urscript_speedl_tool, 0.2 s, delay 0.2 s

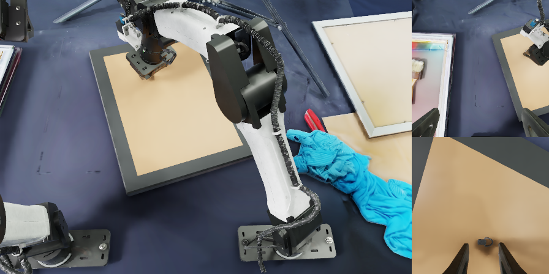R -91 681 542, -19 97 18, 71 1 71, 35. L -291 402 387, -2 87 49, 100 0 5, 94. Camera 721, 7 88 47, 100 -8 0

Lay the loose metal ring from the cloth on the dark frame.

speedl(in_tool([0.000, -0.005, -0.002, 0.00, 0.00, 0.00]), a=5) # right
rq_move(158) # right
speedl(in_tool([0.000, 0.000, 0.000, 0.00, 0.00, 0.00]), a=5) # left
rq_move(0) # left
